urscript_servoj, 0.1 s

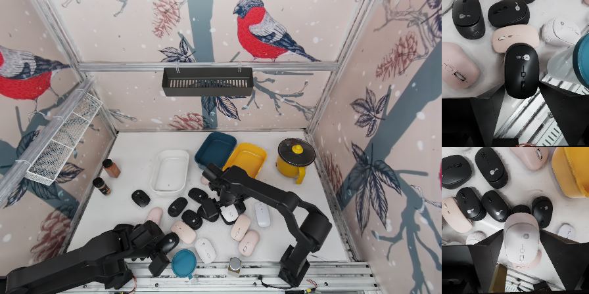R joints -7 95 72 -61 2 20, 220 -75 107, 10 6 -99, 45 -89 -1, 56. L joints -11 36 21 -52 -2 -16, 79 174 51, 22 -33 -92, -72 -69 8, 53. Camera -135 -55 878, 65 0 -76, -1 -100 0
servoj([-0.1285, 1.6567, 1.2636, -1.0615, 0.0316, 0.3542]) # right
rq_move(88) # right
servoj([-0.1888, 0.6275, 0.3692, -0.9008, -0.0372, -0.2778]) # left
rq_move(97) # left

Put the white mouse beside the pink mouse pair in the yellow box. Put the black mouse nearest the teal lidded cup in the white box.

servoj([-0.3150, 1.7718, 1.4183, -1.0902, -0.0184, -0.0047]) # right
rq_move(120) # right
servoj([0.0154, 0.7531, 0.6362, -1.0776, 0.0193, -0.0119]) # left
rq_move(120) # left
